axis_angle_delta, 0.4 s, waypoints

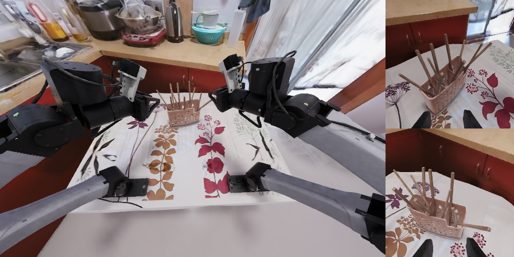R 266 -104 310, 79 48 -38, 52 -85 0, 35. L 230 118 310, 76 -53 -38, -57 -82 0, 35. Camera -74 -2 563, 58 -4 -82, -4 -100 3

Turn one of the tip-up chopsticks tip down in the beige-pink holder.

right position: 4.1 2.1 -2.5; rotation: -0.46 -0.87 0.17 6.2; gripper: 3.4
left position: -0.1 0.0 -0.1; rotation: 0.79 0.46 0.41 0.3; gripper: 3.4
